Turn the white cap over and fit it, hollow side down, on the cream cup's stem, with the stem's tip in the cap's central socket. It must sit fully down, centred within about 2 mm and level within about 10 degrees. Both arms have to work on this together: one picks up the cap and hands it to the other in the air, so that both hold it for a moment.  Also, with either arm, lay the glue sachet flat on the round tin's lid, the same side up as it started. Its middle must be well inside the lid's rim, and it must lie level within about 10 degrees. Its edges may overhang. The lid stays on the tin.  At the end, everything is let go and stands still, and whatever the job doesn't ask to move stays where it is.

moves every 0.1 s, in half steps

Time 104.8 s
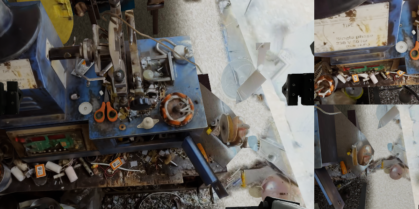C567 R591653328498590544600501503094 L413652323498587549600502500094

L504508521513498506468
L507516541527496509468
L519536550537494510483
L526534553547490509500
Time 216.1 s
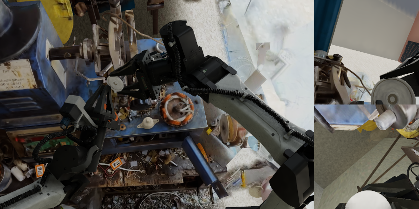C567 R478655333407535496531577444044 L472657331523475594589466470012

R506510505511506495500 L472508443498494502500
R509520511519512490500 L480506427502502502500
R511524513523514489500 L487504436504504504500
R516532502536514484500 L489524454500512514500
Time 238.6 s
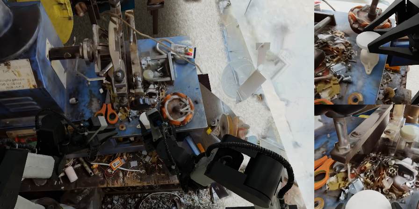C567 R496713333453527584587502549044 L472715322587532537540499408011

R504524500497500494500
R504526500497500494500
R504526500497500494500
R504526500497502494500
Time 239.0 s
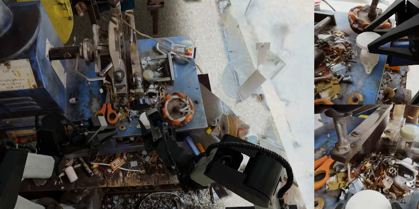C567 R496714333453527584587502549044 L472715322587532537540499408011

R504524500497500494500
R502514500
R502506502
R502506502
R502506502
R502506502
R502506500
R502506500
R502506500
R502504500
R502504498
R502504498
R502504498
R502504500
R502504498
R502504498
R502504498
R502504498
R502504500
R502504498
R502504498
R502504498
R502504500
R502496500
R502490498
R502490498
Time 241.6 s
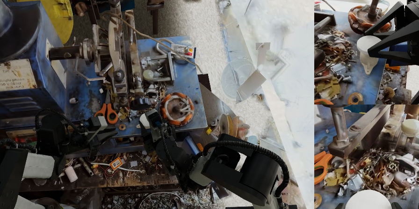C567 R496716333453528584587501549044 L472715322587532537540499408011

R502490498
R502490500
R502490500
R502490500
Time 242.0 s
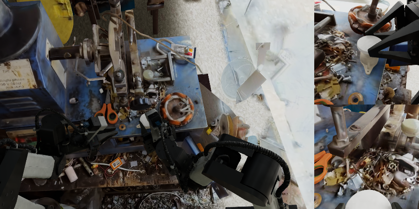C567 R496716333453529584587501549044 L472715322587532537540499408011

R502490500
R502492500
R502494500
R500494502
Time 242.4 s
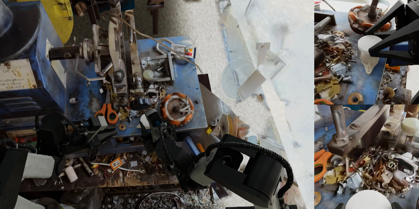C567 R496716332454530583587500549044 L472715322587532537540499408011

R500494502
R500492502
R500492502
R500492502
R500494502
R500494502
R500494502
R500494502
R500494502
R500494500
R500494500
R500494500
R500494500
R500494500
R500494500
R500494502
R500494502
R498494502
R500494502
R500494502
R498494502
R498494502
R498494502
R498494500
R498496500
R498496500
hold
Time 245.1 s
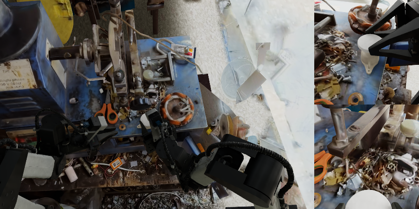C567 R496715333453530583587501549044 L472715322587532537540499408011

hold
hold
R500500500
hold
R500502500
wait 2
R502504500
R502504500
R502504500
R502506500
R502506500
R502506500
R502506500
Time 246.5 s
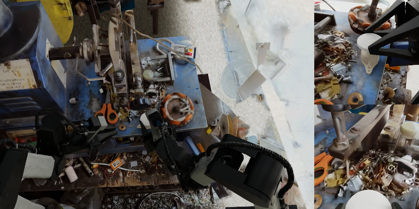C567 R496715333453529584587501549044 L472715322587532537540499408011

R502506500
R502506500
R502506500
R500506498
R500504498
R500504500
R500504500
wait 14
R500502500
hold
R500504500
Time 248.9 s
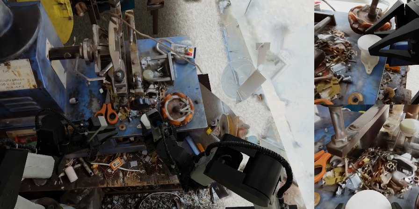C567 R497716333453530583587500549044 L472715322587532537540499408011

hold
R498502500
R498500500
R498500500
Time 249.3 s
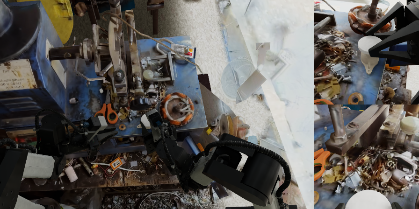C567 R497716333454530583587500549044 L472715322587532537540499408011

R498502500
hold
hold
hold
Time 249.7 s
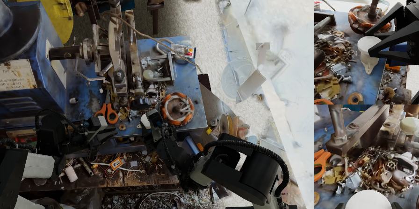C567 R496716333453529584587501549044 L472715322587532537540499408011

hold
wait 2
R500502500500500500514
R500502500500500500514
R500500500500500500510
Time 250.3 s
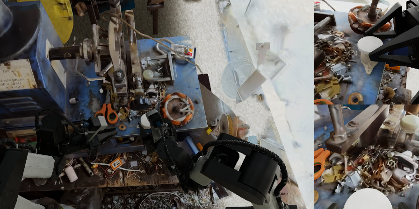C567 R497717333453529583587500549057 L472715322587532537540499408011

R498496500
R500496500
R500494500
R508490497502504500500
R515486492502508500500
R531480475504510500500
R542472466504512500500
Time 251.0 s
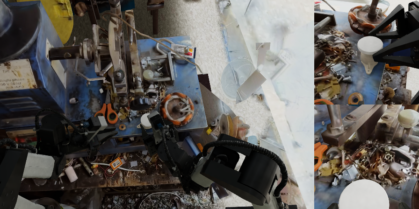C567 R499719330455532583588498548057 L472715322587532537540499408011

R536462470506512505500
R523454474507510509500
R517462476505506509500
R517470472503504508500
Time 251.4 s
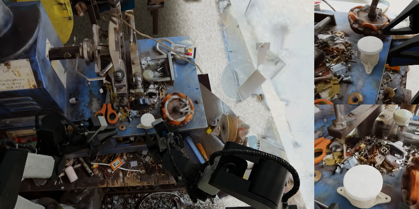C567 R502717325455531584588496548057 L472715322587532537540499408011

R513470475501504510500
R510468481503504510500
R510468483501504510500
R512474483501504510500
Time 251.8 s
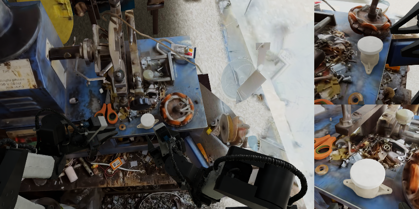C567 R503715322453531583587497550057 L472715322587532537540499408011

R512474483501504510500
R510478483501504508500
R509476491501506510500
R506476497501508510500
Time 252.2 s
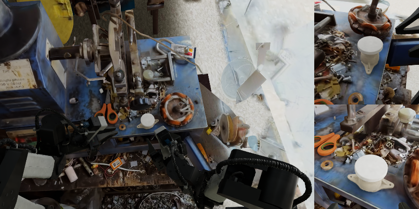C567 R503715319452531582586497551057 L472715322587532537540499408011

R508476501501508510500
R508478501501508508500
R508478501501508508500
R508478499501508508500
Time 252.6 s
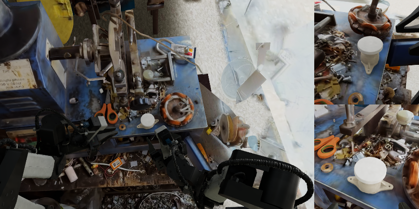C567 R503714320452530583586499550057 L472715322587532537540499408011

R508484499501506506500
R508496499
R506504501
hold
